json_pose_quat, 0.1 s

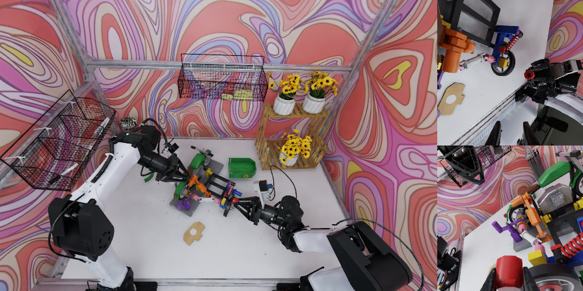R 259 -73 150, 37 93 -7, 77 -35 -53, 23. L 312 121 237, -3 -77 -64, 0 -64 77, 19. Camera -90 15 818, 70 -1 -72, 0 -100 2
{"right": {"position": [0.259, -0.073, 0.150], "rotation": [0.524, -0.694, -0.226, -0.439], "gripper": 0.023}, "left": {"position": [0.312, 0.121, 0.237], "rotation": [0.424, 0.906, -0.008, -0.012], "gripper": 0.019}}

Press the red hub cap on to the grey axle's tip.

{"right": {"position": [0.248, -0.082, 0.120], "rotation": [0.515, -0.708, -0.250, -0.413], "gripper": 0.000}, "left": {"position": [0.324, 0.151, 0.215], "rotation": [0.379, 0.923, -0.060, 0.040], "gripper": 0.017}}
